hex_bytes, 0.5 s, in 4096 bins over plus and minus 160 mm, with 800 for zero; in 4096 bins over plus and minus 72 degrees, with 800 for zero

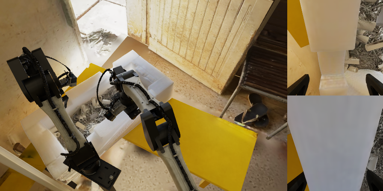R -78 850 481, -9 100 2, -69 -7 72, 94. L -389 821 520, 6 100 -4, 65 -7 -76, 93. Camera 982, 0 83 55, 100 0 0

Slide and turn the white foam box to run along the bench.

80080080080080080000093C7F181282380C7F5011
